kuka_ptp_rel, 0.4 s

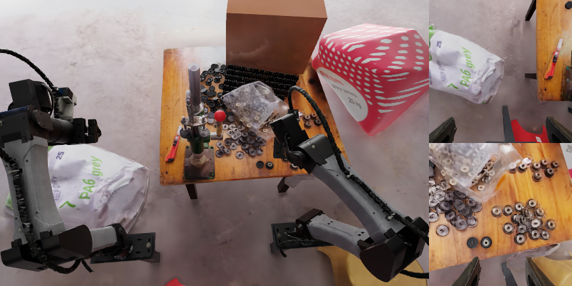R joints 26 63 57 -58 24 29, 256 -260 185, 56 -18 -81, -18 -98 10, 48. L joints 13 77 98 -84 5 11, 274 358 301, 45 1 -89, 2 -100 0, 93. Camera -109 -6 896, 48 -2 -88, -7 -100 -1

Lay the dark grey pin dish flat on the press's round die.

R: PTP_REL {A1 17.46, A2 25.07, A3 -4.41, A4 4.02, A5 18.68, A6 39.91}
R: GRIP(46.6)
